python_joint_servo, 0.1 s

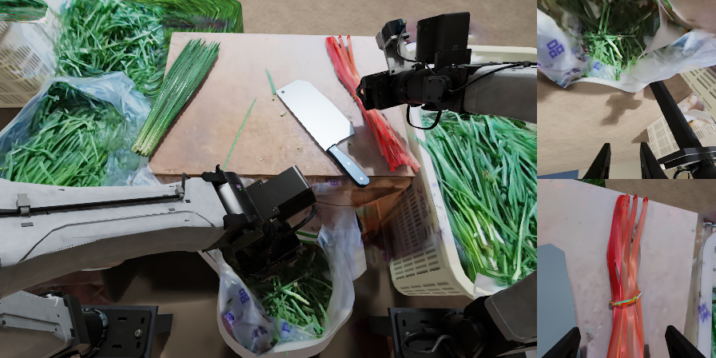R joints 9 108 66 -5 -5 -7, 479 -222 75, 65 19 -74, 30 -95 1, 76. L joints -61 103 56 -32 22 -92, 110 -15 19, -24 -34 -91, 50 -84 19, 28. Camera 40 11 561, 41 0 -91, 1 -100 0
right.servo_j([0.153, 1.889, 1.149, -0.095, -0.094, -0.126])
right.gripper.move(0.076)
left.servo_j([-1.059, 1.796, 0.986, -0.562, 0.390, -1.604])
left.gripper.move(0.028)

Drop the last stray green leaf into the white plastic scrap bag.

pass
